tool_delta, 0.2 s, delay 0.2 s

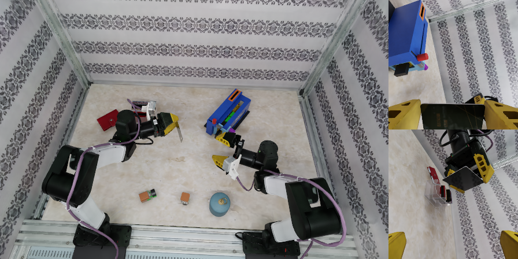R 89 772 407, -92 6 38, 11 -91 40, 80. L -68 747 505, 93 8 36, 16 -96 -22, 53. Camera 954, 1 85 53, 100 -1 0

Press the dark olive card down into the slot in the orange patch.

R551515535502540450494 L444522529488464470493
